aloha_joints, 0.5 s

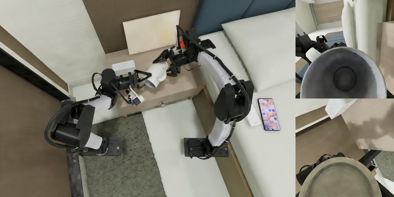R joints 17 113 97 -57 -56 43, 365 -16 196, -9 85 -52, -34 -52 -79, 75. L joints -16 92 32 56 61 102, 308 36 194, 23 -97 -4, 12 7 -99, 84. Camera -28 37 881, 33 0 -95, 1 -100 0
[-0.271, 1.607, 0.559, 0.970, 1.068, 1.772, 0.92, 0.295, 1.977, 1.688, -0.993, -0.985, 0.758, 0.82]

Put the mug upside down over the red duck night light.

[-0.270, 1.618, 0.560, 0.961, 1.076, 1.772, 1.00, 0.295, 1.975, 1.694, -0.990, -0.989, 0.757, 0.38]
